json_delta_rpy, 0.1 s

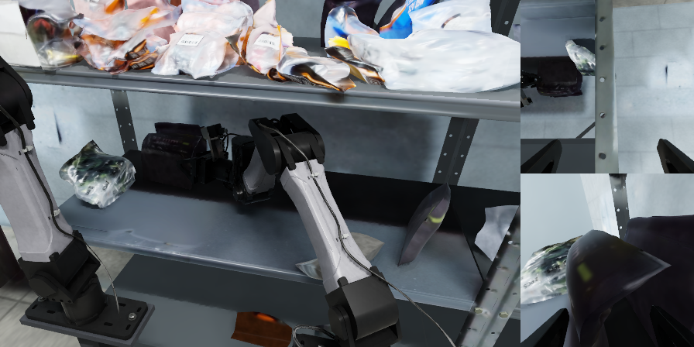R 451 220 79, 28 96 1, 94 -28 -19, 79. L 110 509 230, 82 0 -58, 2 100 3, 92. Camera -329 -153 531, 84 19 -51, 22 -97 0

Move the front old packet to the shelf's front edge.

{"right": {"grip": 0.85}}
